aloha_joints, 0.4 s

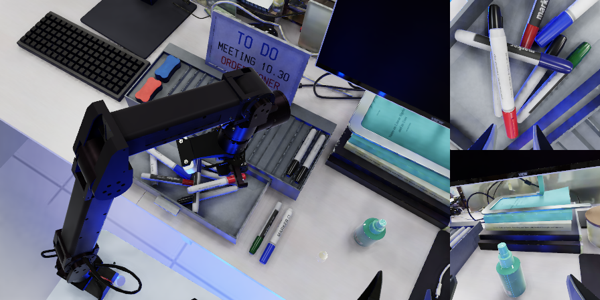R joints 12 1 1 -2 1 10, 241 -256 164, 98 19 -8, 18 -97 -17, 88. L joints -31 116 104 -87 -6 -165, 314 141 105, -16 16 -97, 72 69 0, 29. Camera 25 -26 867, 38 21 -90, 48 -88 0
[-0.533, 2.027, 1.820, -1.523, -0.104, -2.884, 0.33, 0.206, 0.011, 0.019, -0.033, 0.026, 0.171, 1.00]

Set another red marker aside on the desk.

[-0.552, 2.063, 1.871, -1.573, -0.087, -2.993, 0.33, 0.206, 0.011, 0.019, -0.033, 0.026, 0.171, 1.00]
